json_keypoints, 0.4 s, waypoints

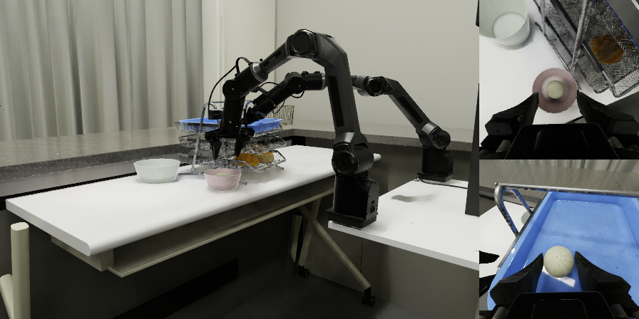R 500 111 194, 71 36 -61, 43 -90 -3, 52. L 431 268 111, 38 -16 -91, -32 -95 4, 70. Camera -384 1097 301, 66 -73 -18, -74 -68 0
{"right": {"points": [414.8, 68.6, 267.3, 484.6, 143.6, 195.4, 515.3, 79.1, 193.3]}, "left": {"points": [384.7, 287.8, 219.7, 415.9, 225.4, 112.1, 445.2, 310.7, 109.0]}}

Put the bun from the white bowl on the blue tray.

{"right": {"points": [415.8, 67.5, 266.2, 488.4, 138.8, 194.6, 516.8, 79.0, 194.4]}, "left": {"points": [387.4, 290.5, 211.8, 416.8, 231.9, 101.3, 447.9, 318.3, 101.9]}}
